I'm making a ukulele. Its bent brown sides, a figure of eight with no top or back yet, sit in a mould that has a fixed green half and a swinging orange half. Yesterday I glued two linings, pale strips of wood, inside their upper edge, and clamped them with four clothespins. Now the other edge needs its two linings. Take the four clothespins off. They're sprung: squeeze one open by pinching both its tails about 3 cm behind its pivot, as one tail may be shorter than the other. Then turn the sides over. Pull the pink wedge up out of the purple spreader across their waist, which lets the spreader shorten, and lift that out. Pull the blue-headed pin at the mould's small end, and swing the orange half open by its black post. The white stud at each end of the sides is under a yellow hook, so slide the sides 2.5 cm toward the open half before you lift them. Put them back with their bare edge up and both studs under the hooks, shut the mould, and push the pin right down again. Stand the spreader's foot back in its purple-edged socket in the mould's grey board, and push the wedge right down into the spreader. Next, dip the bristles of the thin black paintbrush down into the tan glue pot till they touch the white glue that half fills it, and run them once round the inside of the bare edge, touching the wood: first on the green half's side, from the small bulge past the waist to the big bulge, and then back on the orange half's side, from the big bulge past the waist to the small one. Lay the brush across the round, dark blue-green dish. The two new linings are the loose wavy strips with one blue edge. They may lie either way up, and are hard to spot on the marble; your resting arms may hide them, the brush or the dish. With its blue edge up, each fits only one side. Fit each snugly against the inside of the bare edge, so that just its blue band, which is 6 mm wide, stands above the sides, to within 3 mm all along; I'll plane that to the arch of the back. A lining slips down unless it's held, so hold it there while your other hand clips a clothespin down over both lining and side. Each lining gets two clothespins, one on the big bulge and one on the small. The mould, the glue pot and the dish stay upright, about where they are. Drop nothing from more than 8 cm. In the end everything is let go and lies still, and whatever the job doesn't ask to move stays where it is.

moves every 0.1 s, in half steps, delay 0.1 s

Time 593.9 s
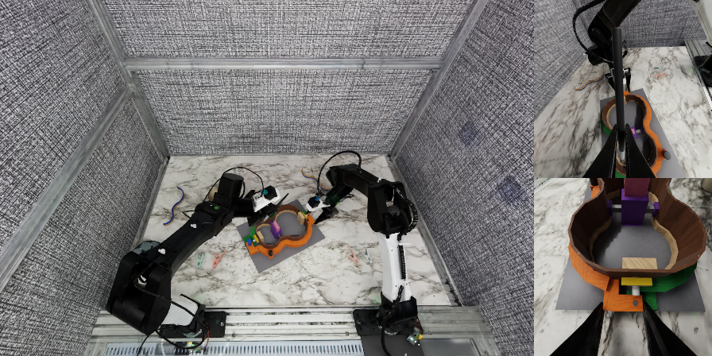C550 R545712374440573468452499588047 L506666360583546531526517405009

R510492459501476498490
R509492461501476498490
R510492463501478498490
R510492465501478498490
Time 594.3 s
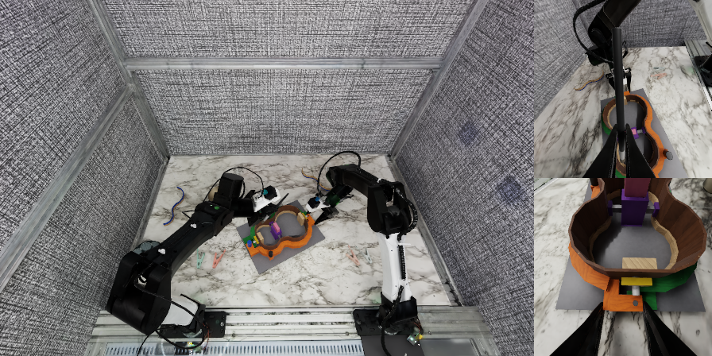C550 R545712373440573467450499587047 L506666360583546531526517405009

R511492468501480498490
R509492474503482499490
R512492479502484501490
R510492484501488503490
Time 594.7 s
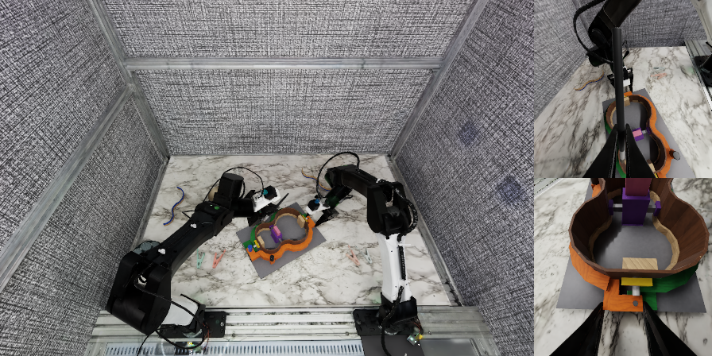C550 R545712371443574464447500585047 L506666360583546531526517405009

R510492491501490503490
R509492492503490503490
R509492492502490505490
R507492492501490504490
R507492492501490504490
R507492492502490505490
R507492492502490505490
R507492492502492505490
R507492492501492504490
R507492492501490504490
R506492494502492505490
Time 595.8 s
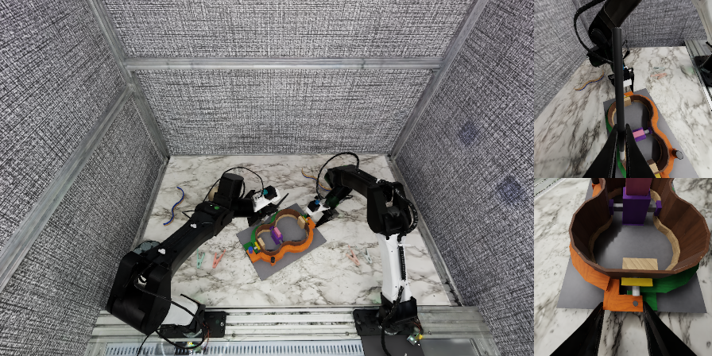C550 R545712370444574463446500584047 L506666360583546531526517405009

R504492493502492505490
R504494493502492505490
R504494493503492503490
R504494493503492503490
R503494492503492503490
R502494494503492503490
R502494494502492505490
R501494496502492505490
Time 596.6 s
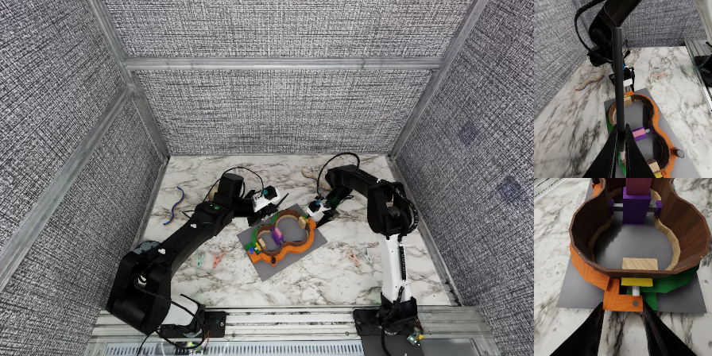C550 R546712370444574463445501584047 L506666360583546531526517405009

R499494496502492505490
R499494496502492505490
R500494494502492505490
R499494496502492505490
R500494494502492505490
R500494494503492503490
R501494498502494505490
R500494500502496505490
R501494504502498505490
R498494506502500505490
R499494510
R498494512502504505490
R499494516502504505490
R497494520502506505490
R499494523502508505490
R498496525502510505490
R498498525502510505490
R495502526502510505490
R495502526502510505490
R495502526502510505490
R495502526502510505490
R495502526502510505490
R495502526502510505490
R496502524503510503490
R496502524503510503490
